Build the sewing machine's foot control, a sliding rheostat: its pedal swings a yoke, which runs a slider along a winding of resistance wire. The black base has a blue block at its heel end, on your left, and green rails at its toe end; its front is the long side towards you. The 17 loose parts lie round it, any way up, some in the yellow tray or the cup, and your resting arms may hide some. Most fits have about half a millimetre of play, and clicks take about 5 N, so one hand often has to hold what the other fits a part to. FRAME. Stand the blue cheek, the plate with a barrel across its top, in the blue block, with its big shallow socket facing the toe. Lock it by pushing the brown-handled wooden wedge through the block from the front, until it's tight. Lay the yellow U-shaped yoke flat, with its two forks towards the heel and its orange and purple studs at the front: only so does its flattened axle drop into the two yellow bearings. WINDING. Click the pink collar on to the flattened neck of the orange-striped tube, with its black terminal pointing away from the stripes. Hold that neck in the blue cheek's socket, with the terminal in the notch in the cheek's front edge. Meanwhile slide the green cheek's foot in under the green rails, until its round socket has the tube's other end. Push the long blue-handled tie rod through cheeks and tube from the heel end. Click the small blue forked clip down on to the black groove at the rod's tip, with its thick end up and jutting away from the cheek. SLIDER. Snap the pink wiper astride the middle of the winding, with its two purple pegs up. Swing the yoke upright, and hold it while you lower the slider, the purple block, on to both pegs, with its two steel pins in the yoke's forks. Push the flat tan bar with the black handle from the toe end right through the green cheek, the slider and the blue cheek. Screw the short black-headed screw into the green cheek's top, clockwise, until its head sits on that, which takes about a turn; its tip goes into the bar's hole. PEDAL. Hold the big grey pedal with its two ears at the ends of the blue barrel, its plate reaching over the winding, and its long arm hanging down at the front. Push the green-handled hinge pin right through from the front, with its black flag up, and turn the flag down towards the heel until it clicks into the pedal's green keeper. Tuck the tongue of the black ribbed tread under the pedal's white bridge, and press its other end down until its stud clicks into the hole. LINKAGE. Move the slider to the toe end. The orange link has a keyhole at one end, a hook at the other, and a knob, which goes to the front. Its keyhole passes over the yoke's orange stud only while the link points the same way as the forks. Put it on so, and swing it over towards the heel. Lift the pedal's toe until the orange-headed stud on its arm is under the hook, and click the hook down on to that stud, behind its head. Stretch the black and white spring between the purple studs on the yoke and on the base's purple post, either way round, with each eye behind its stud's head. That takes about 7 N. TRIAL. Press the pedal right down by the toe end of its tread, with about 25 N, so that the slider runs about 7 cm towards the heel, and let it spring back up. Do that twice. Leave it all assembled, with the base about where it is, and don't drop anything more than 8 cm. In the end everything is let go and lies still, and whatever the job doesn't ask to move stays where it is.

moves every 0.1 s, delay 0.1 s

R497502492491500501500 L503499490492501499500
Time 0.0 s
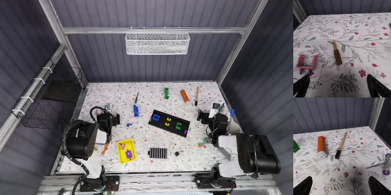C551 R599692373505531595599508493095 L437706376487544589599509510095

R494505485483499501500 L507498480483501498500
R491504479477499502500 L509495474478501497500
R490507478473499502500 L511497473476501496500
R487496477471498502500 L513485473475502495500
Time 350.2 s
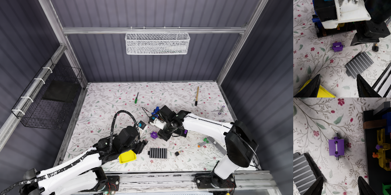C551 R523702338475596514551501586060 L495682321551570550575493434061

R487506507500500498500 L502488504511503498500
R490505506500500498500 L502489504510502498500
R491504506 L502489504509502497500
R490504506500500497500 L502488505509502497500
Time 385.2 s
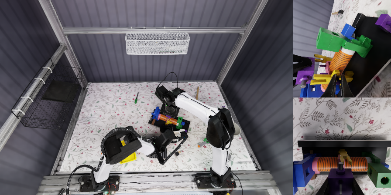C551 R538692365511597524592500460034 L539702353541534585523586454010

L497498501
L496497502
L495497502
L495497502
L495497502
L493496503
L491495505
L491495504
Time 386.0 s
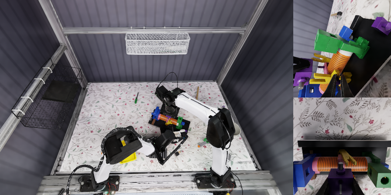C551 R538692365511597524592500460034 L540702353542535584523585453010

L489494506501497502500
L487493507501497502500
L487493506501497502500
L487493506501497502500
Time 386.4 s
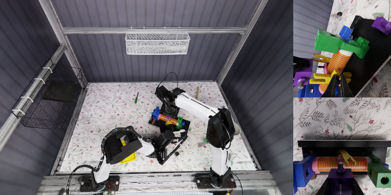C551 R538692365511597524592500460034 L540702353543534584523585453010

L487494506502497502500
L487494506502496502500
L487493506502496503500
L487494506502496503500
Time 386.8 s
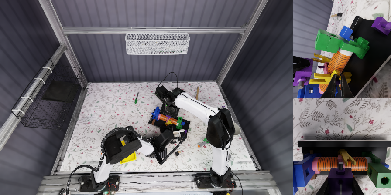C551 R538692365511597524592500460034 L540702353544534583523585453010

L487494506502496503500
L487494506502496503500
L487493506502496503500
L487494506502496503500
L487494506502496503500
L487494506502496503500
L487494506502496503500
L487493506502496503500
L487494506502496503500
L488494506498494497500
L489495505495491491500
L489496505494491488500
L490496505494491488500
L490497505496492492500
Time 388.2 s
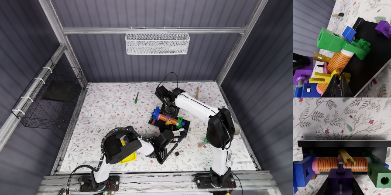C551 R538692365511597524592500460034 L540702353544534583531581451009

L490497505497493496500
L490497505499494498500
L490497504499495500500
L490497505500495501500
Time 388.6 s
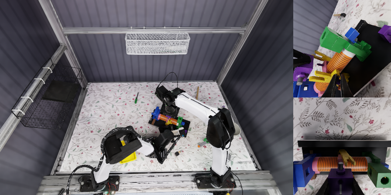C551 R538692365511597524592500460034 L540702353544534583537578449009

L490497504500495501500
L490497504500496501500
L490498504500496502500
L491498504500497502500
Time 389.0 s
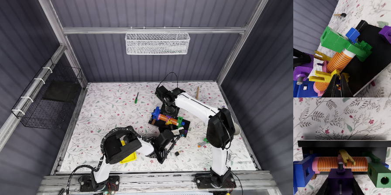C551 R538692365511597524592500460034 L540702353544534583538577449009

L491498503501497502500
L492498504501497502500
L492498503501497502500
L492498503501497503500
L492498503501497503500
L492498503501497502500
L492498503501497502500
L492498503501497503500
L492498503501497503500
L490497505498495497500
L488497506495493492500
L486496506495492490500
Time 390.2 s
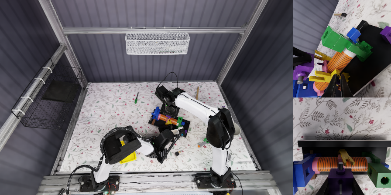C551 R538692365511597524592500460034 L539702353544534583541575448009

L486496506495492490500
L488497506497493494500
L489497505499494497500
L490498505500495499500
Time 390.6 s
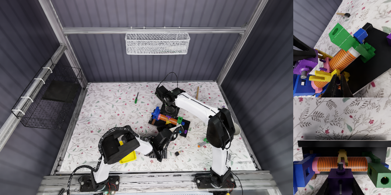C551 R538692365511597524592500460034 L538701353544535583550568446009

L491498505501496500500
L491498504501496501500
L491498505501496501500
L491498504501496501500
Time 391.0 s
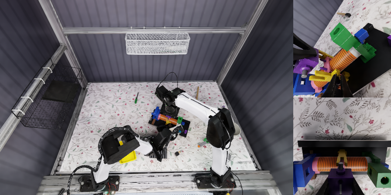C551 R538692365511597524592500460034 L538701353543535583551567445009

L491498504501496501500
L491498504501496501500
L491498504501496501500
L491498504501496501500
L491498504501497502500
L491498504501497502500
L491498504501497502500
L491498504501497502500
R499502499 L491499504501497502500
R499503499502500500490 L491499504501497502500
R499503499 L491499504502497502500
R501503499 L491498504502497502500
L491499504502497502500
